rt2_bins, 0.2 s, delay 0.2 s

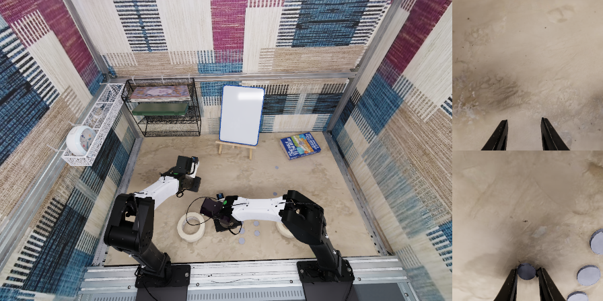R 188 66 16, 17 5 -98, 25 -97 0, 20. L 370 212 68, 46 -14 -88, -29 -96 0, 37. Camera -120 55 908, 63 0 -78, -3 -100 -2

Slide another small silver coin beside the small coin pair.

0 131 131 147 140 124 126 171 128 128 128 128 128 128 152
